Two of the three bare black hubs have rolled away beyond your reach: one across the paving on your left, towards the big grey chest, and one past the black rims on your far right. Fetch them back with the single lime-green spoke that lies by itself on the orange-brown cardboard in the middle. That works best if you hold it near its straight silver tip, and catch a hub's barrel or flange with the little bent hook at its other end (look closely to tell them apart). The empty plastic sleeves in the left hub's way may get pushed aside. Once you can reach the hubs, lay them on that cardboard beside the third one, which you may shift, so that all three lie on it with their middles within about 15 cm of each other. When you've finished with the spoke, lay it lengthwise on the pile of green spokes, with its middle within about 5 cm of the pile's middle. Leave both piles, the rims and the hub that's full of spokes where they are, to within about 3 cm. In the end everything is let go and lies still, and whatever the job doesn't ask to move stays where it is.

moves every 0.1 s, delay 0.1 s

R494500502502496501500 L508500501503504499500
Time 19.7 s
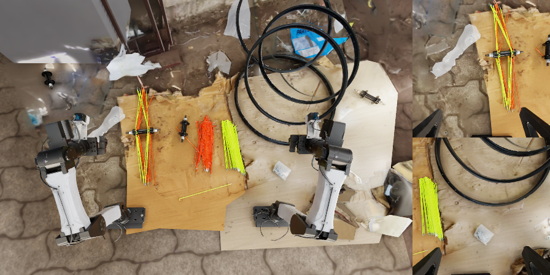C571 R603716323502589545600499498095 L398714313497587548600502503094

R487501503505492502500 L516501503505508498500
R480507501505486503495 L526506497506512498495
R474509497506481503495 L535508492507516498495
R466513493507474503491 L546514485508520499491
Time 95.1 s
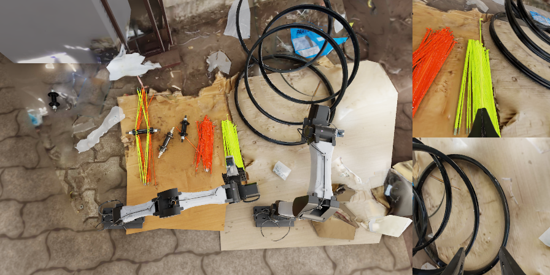C571 R625736338535586536490542410041 L543774306503549587595472512002

L504530503504497503499
L501526503504498503499
L495524502504498506499
L490524501503498508499
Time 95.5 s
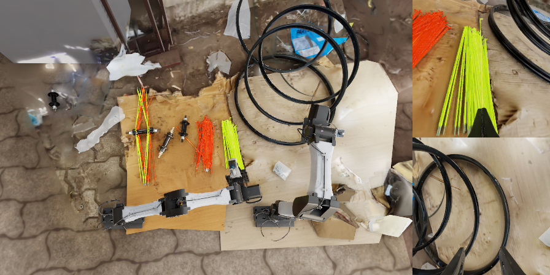C571 R625736338535586536490542410041 L547782306504548588594469513002

L487523501503498509499
L486521501503499509499
L486513501501499509499
L486506502499500509499
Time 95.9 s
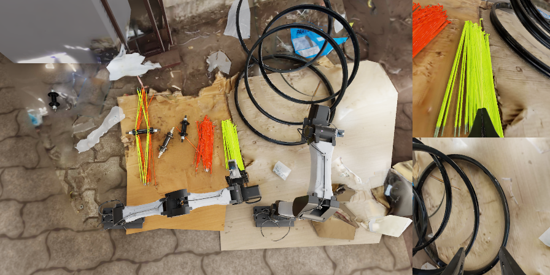C571 R625736338535586536490542410041 L546787306503548588595471513002

L488500502499500508499
L489500502499500507499
L490499501499500507499
L490499501500500507499
L490499501500500507499
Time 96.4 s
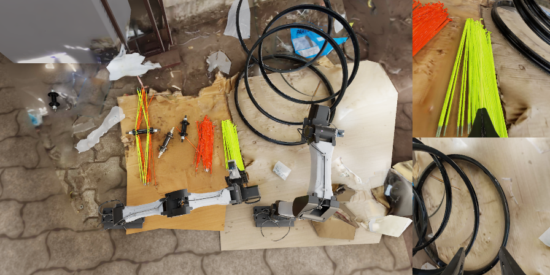C571 R625736338535586536490542410041 L546787306503549587595471513002

L490499501500500507499
L490499501500500507499
L490499501500500507499
L490499501500500507499
L490499501500500507499
L492498501500500506499
L494498500500500505499
L496497501500500503499
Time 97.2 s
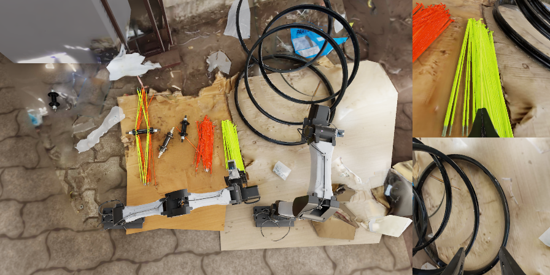C571 R625736338535586536490542410041 L544788305501549587596476513002

L497496501
L499496501
L499496501
L499496501
L499496501
L499496501
L499496501
L499496501
L500496501
L499496501
L500496501501500500521
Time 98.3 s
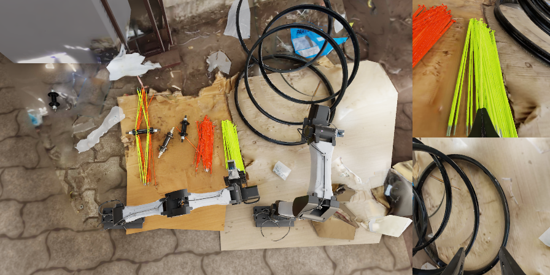C571 R625736338535586536490542410041 L543788305500550587597477513002

L500496501501500500521
L500496501501500499515
L500496501
L500496501
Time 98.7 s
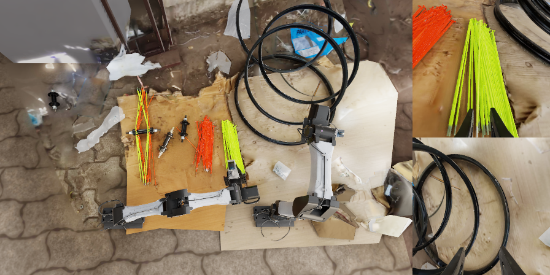C571 R625736338535586536490542410041 L543788305500550587597478513021

L501495501
L499487500501499499500
L497481499501499500500
L497470498501499499505
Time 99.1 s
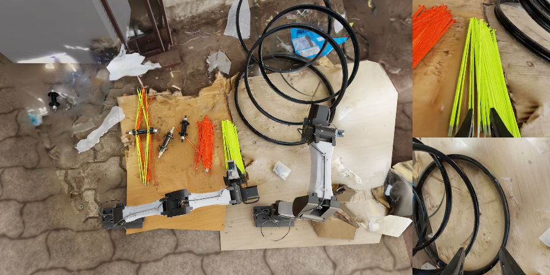C571 R625736338535586536490542410041 L543788305499550587597480513021

L499461497501499496505
L488462501498498497507
L476468505495497499505
L468471512493497497506
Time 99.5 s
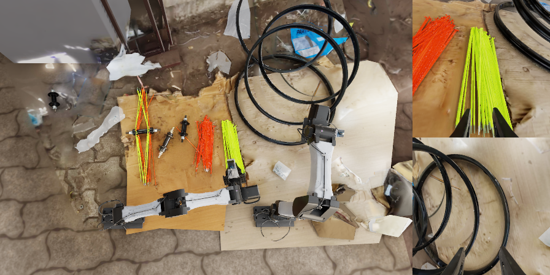C571 R625736338535586536490542410041 L540778305499550586597480513030

L464474520493496494500
L453479530492495494500
L445483534491495494500
L437488535490495495500
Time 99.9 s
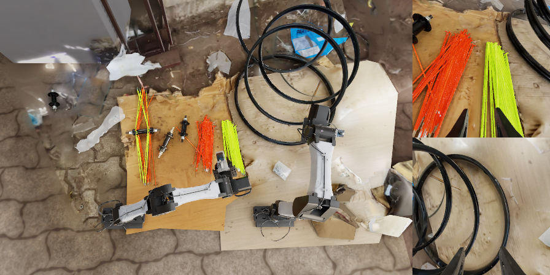C571 R625736338535586536490542410041 L523770313494556582596480521033

L434491536490496495500
L434494535491498494505
L435496534492499494505
L436496533493501494500
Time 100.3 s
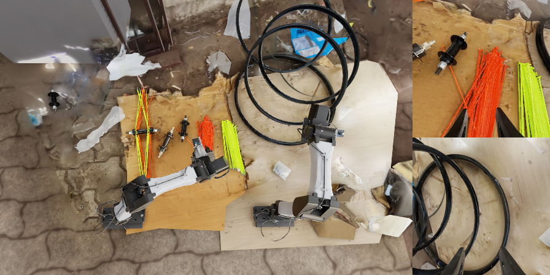C571 R625736338535586536490542410041 L496766325487564576593482531038

L438495534495502494500
L437496533496503495500
L437496533497504495500
L437496532498505496500
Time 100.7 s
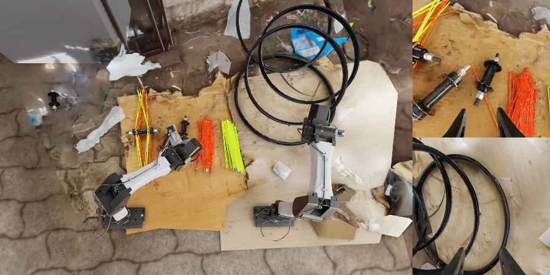C571 R625736338535586536490542410041 L470764336486569571591482536038

L437496531499506496500
L436496531500507497505
L436497530501508497506
L436497530502509498505
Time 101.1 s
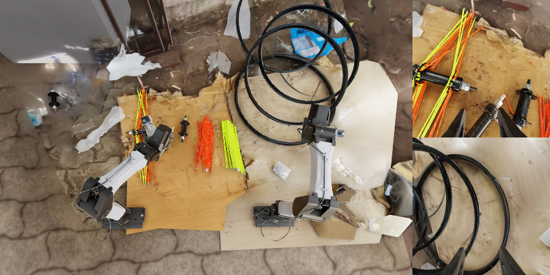C571 R625736338535586536490542410041 L443763345484571569590482539043

L436497530503509499500
L436502530503510499500
L435507530503510500500
L433501532505511501500
